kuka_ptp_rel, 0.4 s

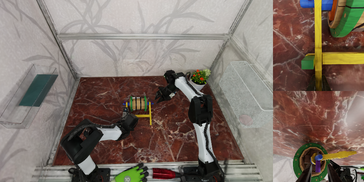R joints 14 138 124 -73 -33 82, 440 -91 82, -8 55 -83, -92 -37 -15, 26. L joints -43 96 37 3 -28 -34, 311 121 21, 69 0 -73, 0 -100 0, 10. Camera -124 66 885, 63 -1 -78, -1 -100 1

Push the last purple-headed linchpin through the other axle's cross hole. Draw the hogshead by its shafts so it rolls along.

R: PTP_REL {A1 -0.96, A2 -11.73, A3 -13.89, A4 5.23, A5 4.02, A6 -12.00}
R: GRIP(26.3)
L: PTP_REL {A1 0.00, A2 0.07, A3 -0.04, A4 0.21, A5 -0.01, A6 0.00}
L: GRIP(3.5)
